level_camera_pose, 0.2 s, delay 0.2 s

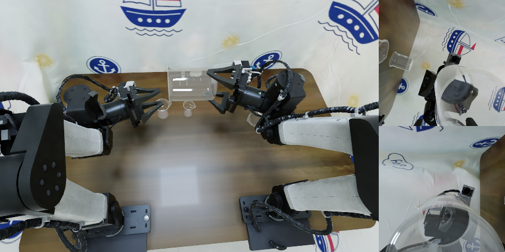R 74 409 325, -94 0 35, 0 100 0, 87. L -67 445 301, 90 2 43, -13 -94 32, 37. Camera 607, 4 90 44, 100 -5 0
R518602331406500535500600500087 L483611325590502543487406532037

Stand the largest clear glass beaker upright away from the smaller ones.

R518601332406500535500600501046
